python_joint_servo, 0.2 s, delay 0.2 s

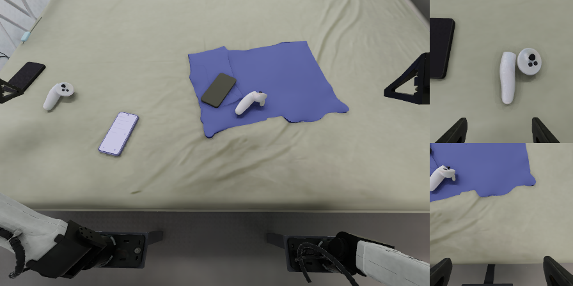R joints -13 79 100 -85 -6 -12, 278 -337 308, 45 0 -89, 1 -100 0, 93. L joints 48 133 122 -54 30 51, 422 640 126, 61 -6 -79, -15 -99 -4, 65. Camera 72 7 531, 42 0 -91, 2 -100 0
right.servo_j([-0.225, 1.371, 1.744, -1.483, -0.098, -0.212])
right.gripper.move(0.093)
left.servo_j([0.845, 2.318, 2.124, -0.949, 0.519, 0.891])
left.gripper.move(0.065)

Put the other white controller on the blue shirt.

right.gripper.move(0.094)
left.servo_j([0.849, 2.336, 2.061, -0.919, 0.583, 0.927])
